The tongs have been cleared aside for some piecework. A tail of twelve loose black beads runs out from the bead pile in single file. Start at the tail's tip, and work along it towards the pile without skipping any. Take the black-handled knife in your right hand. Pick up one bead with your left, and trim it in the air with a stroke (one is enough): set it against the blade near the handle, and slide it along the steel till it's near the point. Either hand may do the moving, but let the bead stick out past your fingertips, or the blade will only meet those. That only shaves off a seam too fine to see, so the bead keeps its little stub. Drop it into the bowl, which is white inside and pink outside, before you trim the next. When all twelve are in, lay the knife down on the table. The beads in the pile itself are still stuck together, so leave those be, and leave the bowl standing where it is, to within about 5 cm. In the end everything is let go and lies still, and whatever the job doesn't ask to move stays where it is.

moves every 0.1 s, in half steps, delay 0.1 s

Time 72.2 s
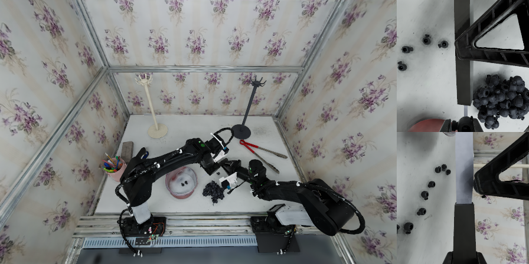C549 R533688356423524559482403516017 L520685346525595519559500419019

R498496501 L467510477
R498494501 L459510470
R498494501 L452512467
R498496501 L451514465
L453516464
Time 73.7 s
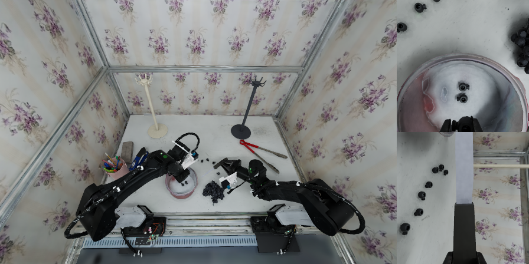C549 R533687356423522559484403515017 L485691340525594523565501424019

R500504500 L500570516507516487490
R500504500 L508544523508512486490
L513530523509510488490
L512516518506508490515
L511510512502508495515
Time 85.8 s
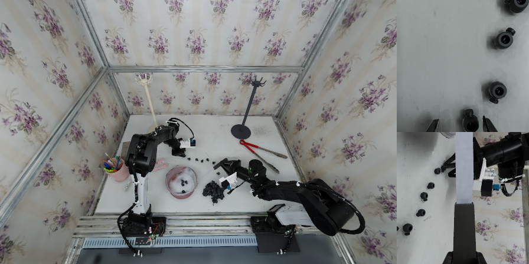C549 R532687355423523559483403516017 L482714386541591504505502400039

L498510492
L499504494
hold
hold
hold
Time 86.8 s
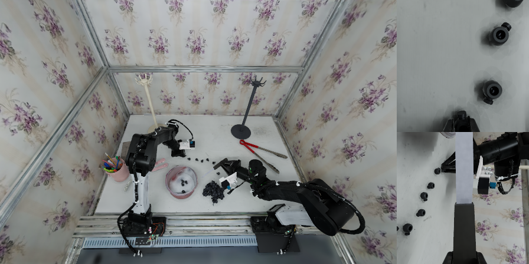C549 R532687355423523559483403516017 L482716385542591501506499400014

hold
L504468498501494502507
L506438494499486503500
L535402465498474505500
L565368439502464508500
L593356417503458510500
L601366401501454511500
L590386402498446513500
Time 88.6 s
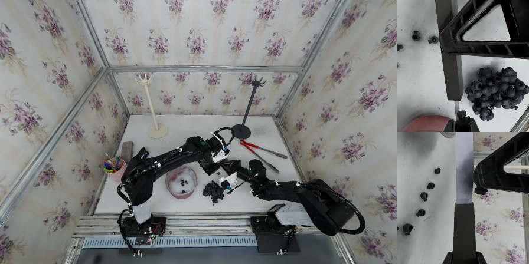C549 R533687355423523559483403516017 L520684344525596512555496417014

L506476515512492498500
L505476513512494498500
L505476513512494498500
L507476512511496496500
L508478510509498495500
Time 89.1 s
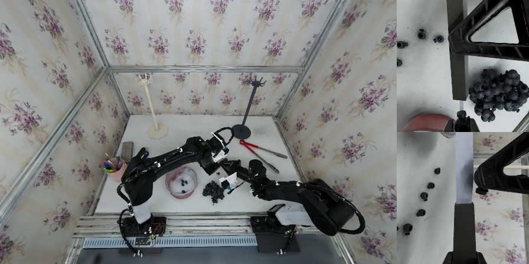C549 R533687355423523559483403516017 L520684345523596515559498419014

L506482506507500496500
L505486504504500495500
L503488501
L503494501
hold
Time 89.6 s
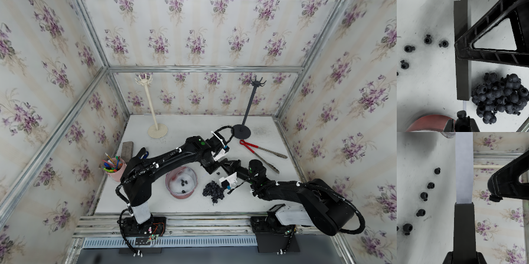C549 R533687355423523559483403516017 L520681346525595519559500419014

hold
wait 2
L502510499
L502520499
L502526499
L496534497
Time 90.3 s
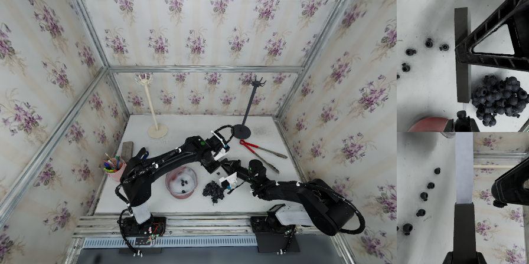C549 R533687355423523559483403516017 L521681346526594520559500419014

L493534495
L491530491
L482524485
L472520479
L461516471
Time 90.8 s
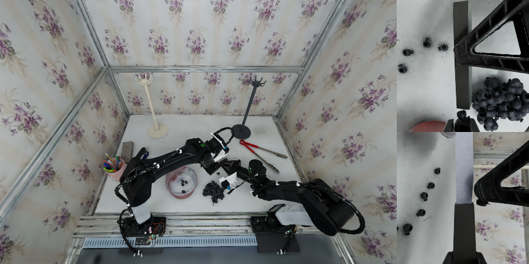C549 R533687355423523559483403516017 L520684346527594520559500419014

L457516467
L455518463
L453520464
L453520464
L455522463
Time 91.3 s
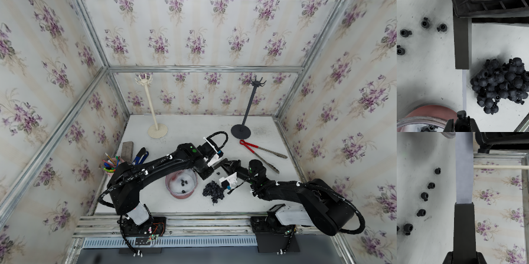C549 R533687355423523559483403516017 L513684340527594520559500419014

L455520463
L455518463
L440510467499500503500
L425504471498500501500
L395520492500500500500
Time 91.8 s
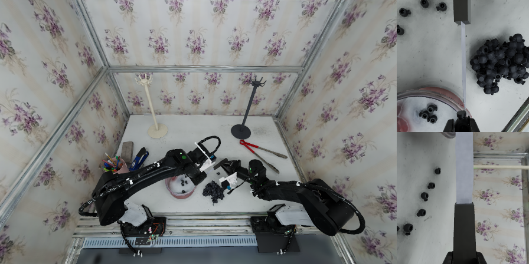C549 R533687355423523559483403516017 L504684334528594521559500420014

L373536515500502500500
L391576517498506501500
L429600507500512500500
L470602499499516498500
L489588501502516495500
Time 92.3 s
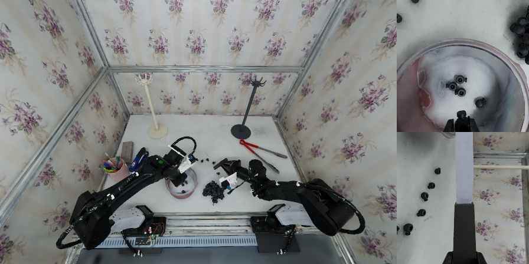C549 R533687355423523559483403516017 L482695335527593523563501422014

L499558510505512493500
L500546509505510493500
L502530504502508495527
L502522499498506496527
L501492502497504499516
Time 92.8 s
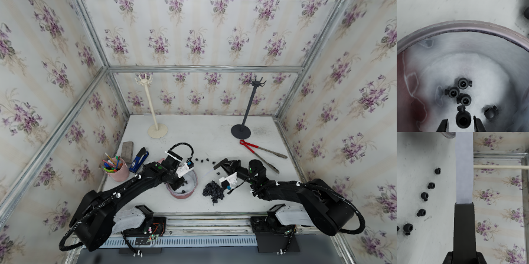C549 R533687355423523559483403516017 L482702337531591526561502420031

L500470504496504500500
L504438537496514500500
L512418567496526500500
L516450599492546502500
L520492610489564504500
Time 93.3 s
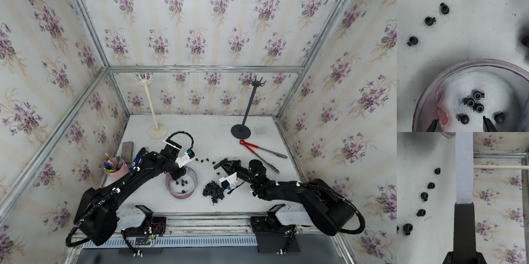C549 R533687355423523559483403516017 L484688348535589528558504418039

L521536609485578506500
L526554605488586502500
L525576578492584498500
L520596553494580497500
L512604521491566496500
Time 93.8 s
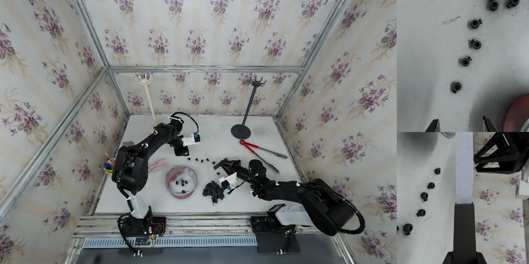C549 R533687355423523559483403516017 L488695377540591510517503402039

L509600509491556496500
L506584499493538495500
L504572495494524494500
L502560492494514494500
L499558487492508493500
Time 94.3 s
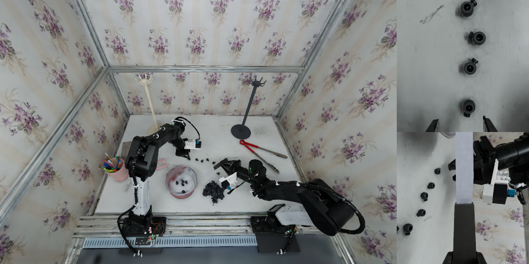C549 R533687355423523559483403516017 L490707381540592502496504400039

L497560479486506496500
L495560475485504497500
L495552475485504497500
L494544473485502497500
L494538473485502497500
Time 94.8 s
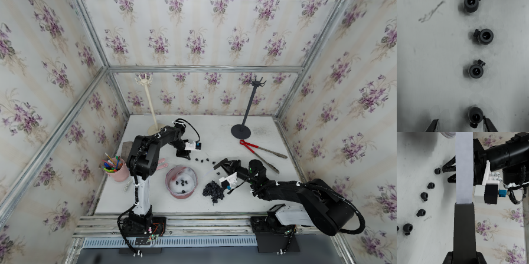C549 R533687355423523559483403516017 L490711382541591503494506400039

L494538473485502497500
L493536472483502498500
L493536472483502498500
L494532473485502497500
L496520480488502500500
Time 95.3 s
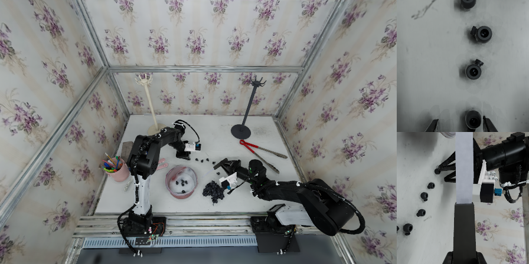C549 R533687355423523559483403516017 L490714380542591500494503400039

L499506487495502498500
L502498495
hold
hold
hold
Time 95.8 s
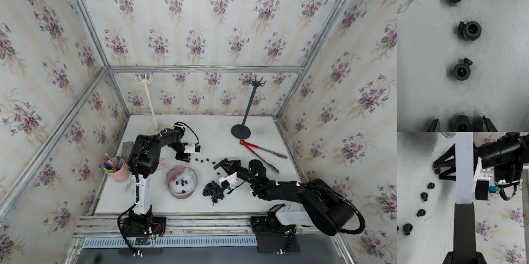C549 R533687355423523559483403516017 L489716379543590496493499400039

L500498500500500500471
L500498500500500500471
L500498500500500500483
hold
hold
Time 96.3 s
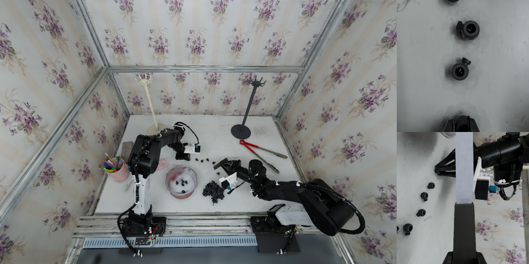C549 R533687355423523559483403516017 L489716378542590496493499400013

hold
L503472501501492502507
L504446498499484503500
L526406477501468506500
L549370460504456507500
L571356438505448509500
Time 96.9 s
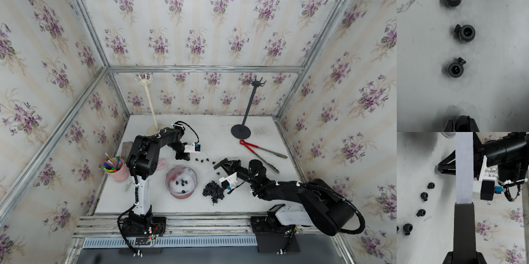C549 R533687355423523559483403516017 L492707375541591499503497400013

L576366422501442511500
L569388418494434515500
L561400421493430516500
L560414430496430514500
L559422438501430511500
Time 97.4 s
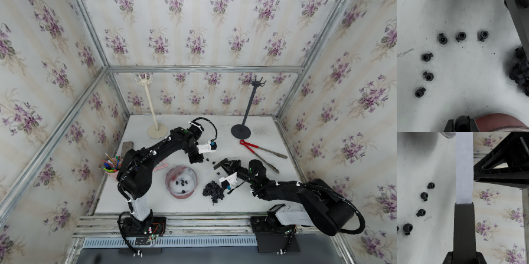C549 R533687355423523559483403516017 L508687358535593506526496403013

L552450449505436509500
L544472460507442508500
L530486479509452504500
L522486495510460501500
L511486512512470498500
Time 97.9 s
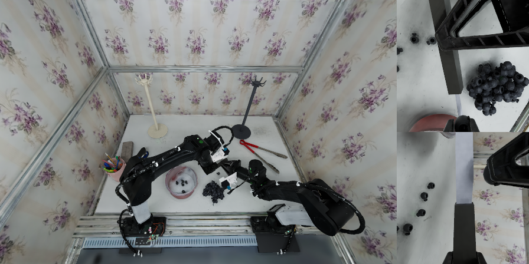C549 R533687355423523559483403516017 L519683343526596511551496414013

L508484518512480498500
L506484519512486498500
L506484519512490498500
L508484518512492498500
L508484518512494498500
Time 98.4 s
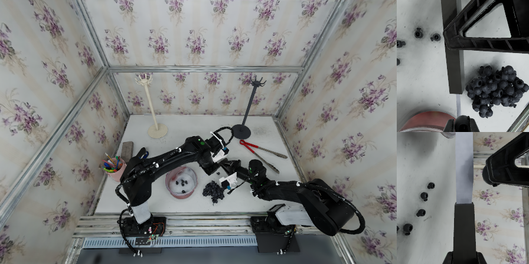C549 R533687355423523559483403516017 L519683344524596513557497418013

L509484516511494496500
L509484513509496495500
L508484510506498494500
L506486506
L504490503
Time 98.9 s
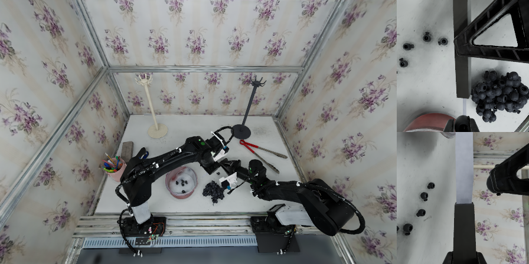C549 R533687355423523559483403516017 L520682345524595518559500419013

L502494499
L499496498
L499496498
hold
hold
hold
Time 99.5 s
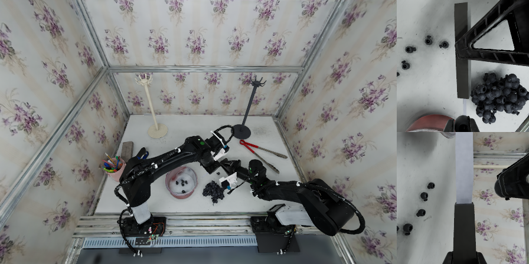C549 R533687355423523559483403516017 L520680346525595519559500419013

hold
L502512499
L502524499
L502532499
L499540498
L495534496
L495528496
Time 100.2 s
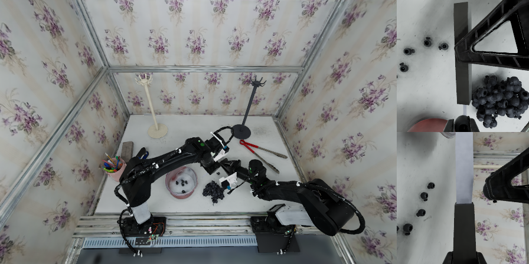C549 R533687355423523559483403516017 L521683346526595519559500419013

L484524488
L476520481
L464516472
L456516465497500506500
L453518464497500506500
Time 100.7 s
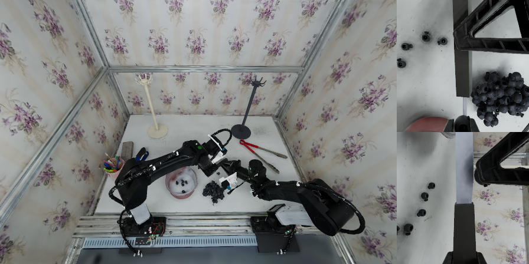C549 R533688355423524559483403516017 L518684344527594520559500419013

L455518463
L454522462
L455522463
L455520463
L456516465
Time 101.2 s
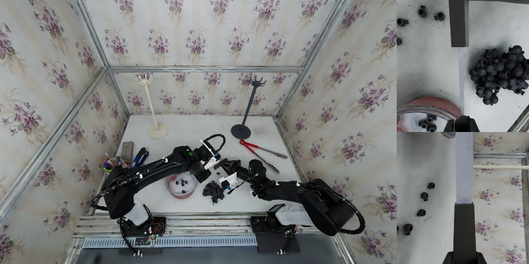C549 R533687355422523559483403516017 L509685337526595519559500419013

L444508476500500500500
L431502490
L413518525502500499500
L401536557502502499500
L419578552500506500500
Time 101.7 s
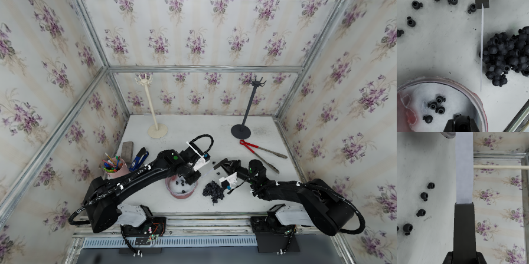C549 R533687355422523559483403516017 L494684339528593524563501422013

L450600534501512497500
L483596514502516495500
L498582513504514491500
L503556519504510491500
L504548516503508494500
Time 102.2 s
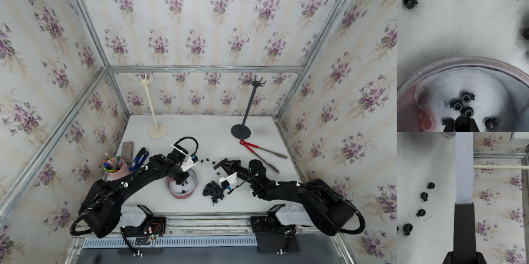C549 R533687355422523559483403516017 L486699342529593524562501421013

L505534509501508497527
L503528501499506498527
L503498501496504500517
L501474502494504501500
L508432518492508502500
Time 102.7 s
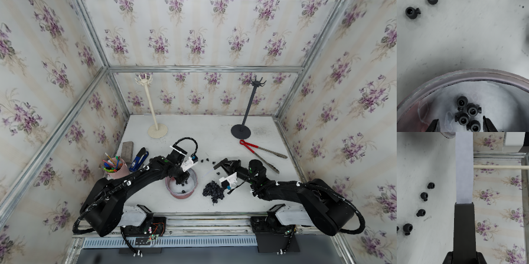C549 R533687355422523559483403516017 L487700345532591527560502420039

L516398537494514501500
L529422569492540502500
L533468585488566507500
L534550582482586510500
L534596570484598509500
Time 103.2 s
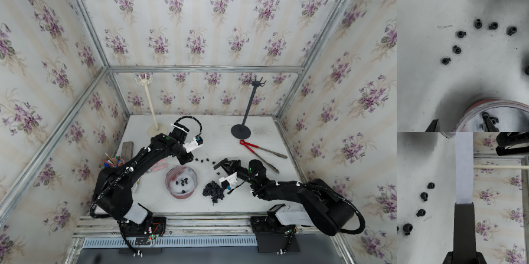C549 R533687355422523559483403516017 L493682363538589525547505412039

L533618548486598503500
L533618543490596499500
L527602533494582494500
L522592524494570494500
L511580503493546495500
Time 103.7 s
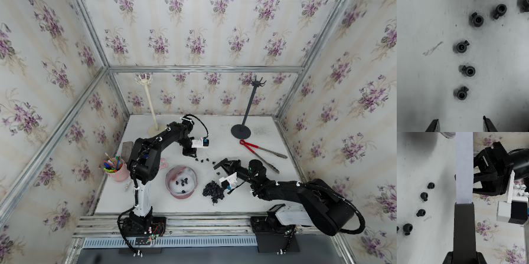C549 R533687355422523559483403516017 L500703379540592499493502400039

L504574491491528496500
L498564483491516496500
L497562481489510497500
L496564480487506498500
L496564480485504497500
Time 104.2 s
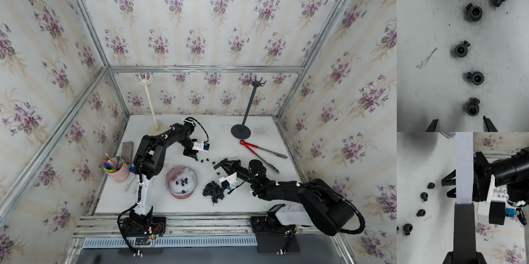C549 R533687355422523559483403516017 L501709380540591498482505402039

L495554478485504497500
L495546478485502497500
L493540479486502499500
L492538477484502500500
L491536475484502500500
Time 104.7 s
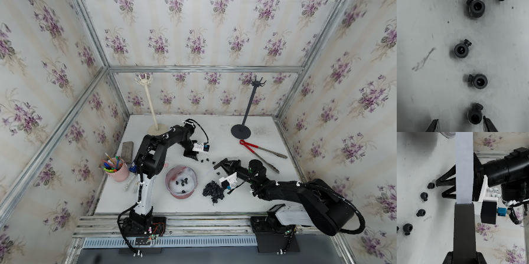C549 R533687355422523559483403516017 L501711380541591498481506402039

L491538475484502500500
L492534477484502500500
L495522482488502500500
L499508489493502499500
L501498493
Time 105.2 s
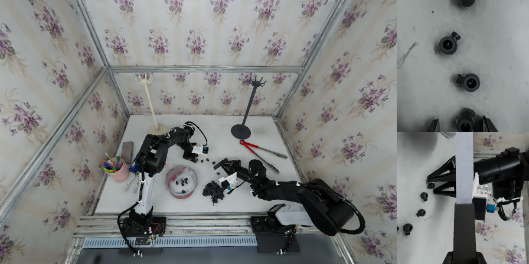C549 R533687355422523559483403516017 L500716378541591492481500402039

L500496496
hold
hold
hold
L502498504
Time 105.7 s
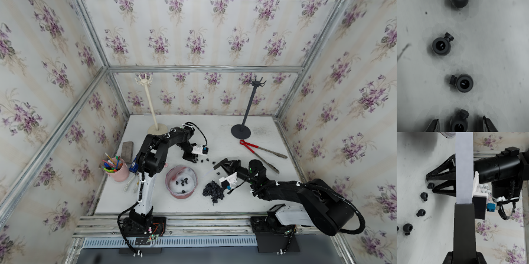C549 R533687355422523559483403516017 L500716377541591490480498402039

L502498504
L502498504
L500498504
L500498504
L500498504
L502498504
L502498504
L502498504
L502498504
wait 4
L500500500501498502471
L500500500501500502471
L500500500503500501483
hold
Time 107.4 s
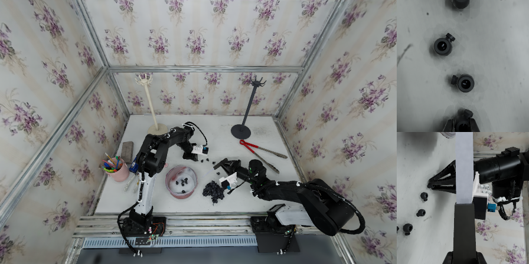C549 R533687355422523559483403516017 L500716377541591490480498402014

hold
hold
L500470496499486503507
L501438490497474504500
L516394464498454505500
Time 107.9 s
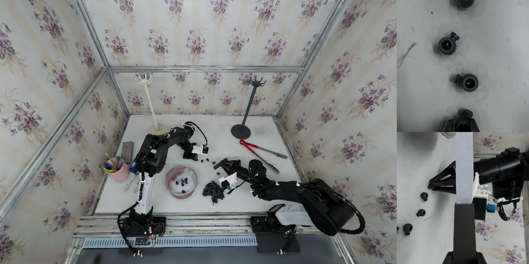C549 R533687355422523559483403516017 L500716378541591492483499401014

L535356435498440508500
L552344408496428509500
L557352400494420510500
L546388397489416513500
L535414403487412514500
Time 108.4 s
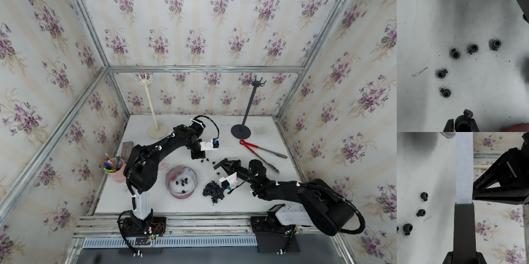C549 R533687355422523559483403516017 L513686362538592509518502402014

L530450417489418513500
L529472432496424509500
L516488455498440505500
L508498473502452504500
L495500491502466504500
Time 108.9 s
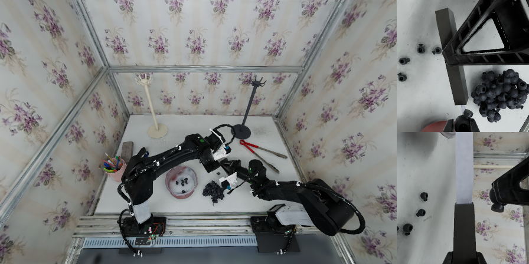C549 R533687355422523559483403516017 L521681346528595513548498412014

L490496503504476503500
L492490507504484500500
L494490506504490500500
L496490505504494498500
L495490503504496498500
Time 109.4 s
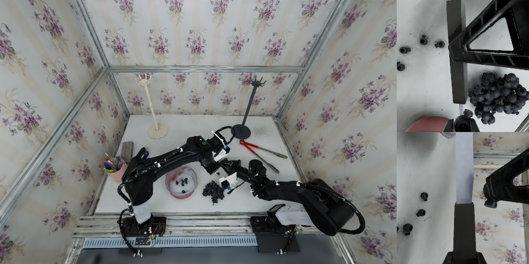C549 R533687355422523559483403516017 L521682345525596516558499419014

L496490502
L496492502
L498496501
hold
hold
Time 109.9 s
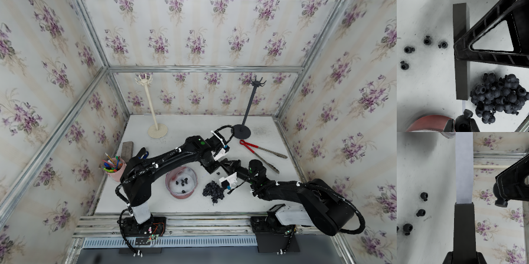C549 R533687355422523559483403516017 L520681346525595518559500419014

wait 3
L500510500
L500520500
L501526502
L504522503
L506512503
L503510501
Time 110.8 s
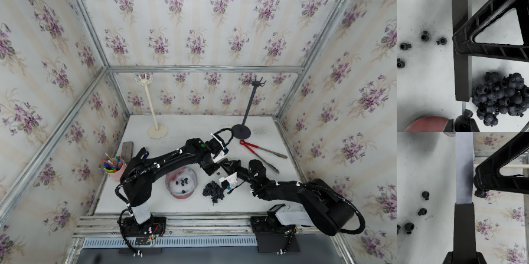C549 R533688356423524559482403517017 L520685345524595518559500419014

R497494499 L493508492
R497494499 L483508486
R497494499 L471510477
R497494499 L462510468
R498496501 L455512463
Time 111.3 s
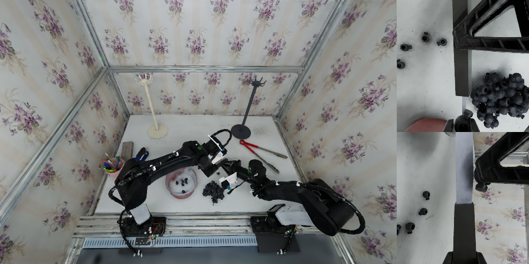C549 R533688356423524559482403516017 L518685344528594520559500419014

L452512463497500506500
L452514463497500506500
L454518462497500506500
L451518461497500506500
L452514463497500506500
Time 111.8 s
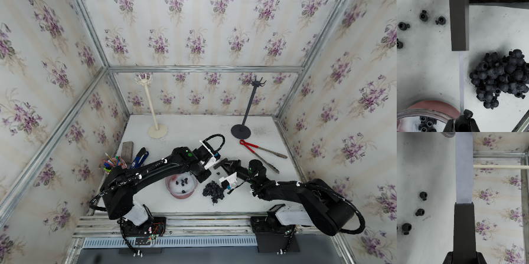C549 R532687356423523559483403515017 L510685338528594521559500419014

L435506477497500504500
R502504499 L418498493500500500500
R502508499 L422530516503500496500
R502508499 L434566529505504493500
R502508499 L463592525503508494500
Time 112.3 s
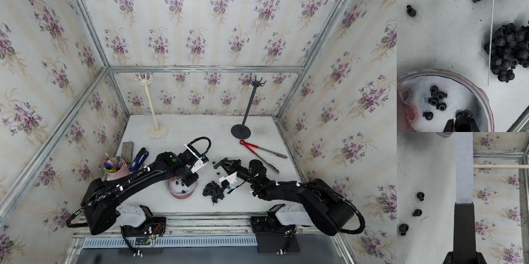C549 R532686356422522559484402515017 L492690336526594523563502422014

R502508499 L487590523504512491500
R502508499 L512554525508512486500
R502508499 L520534528509510484500
R500504500 L521516522507508487519
L518508515504508491519
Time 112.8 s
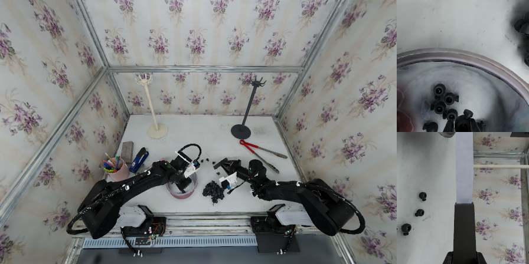C549 R532687356423523559483403516017 L488703337528593524562501421017

L518476515502506495512
L516448516500506496500
L534420550498498496500
L551402584500492496500
L565448615497482499500
